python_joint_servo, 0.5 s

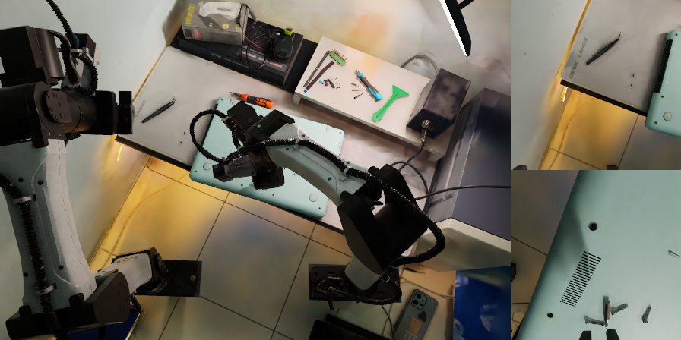R joints 42 103 72 -60 0 -58, 235 -16 68, -1 0 -100, 98 18 -1, 9. L joints 13 76 98 -85 6 12, 269 275 313, 46 0 -89, 0 -100 0, 94. Camera -15 10 892, 31 0 -95, 3 -100 1
right.servo_j([0.738, 1.796, 1.261, -1.044, -0.005, -1.011])
right.gripper.move(0.009)
left.servo_j([0.231, 1.328, 1.707, -1.478, 0.106, 0.203])
left.gripper.move(0.094)

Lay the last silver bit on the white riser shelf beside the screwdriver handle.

right.servo_j([0.740, 1.846, 1.218, -0.950, 0.004, -1.016])
right.gripper.move(0.008)
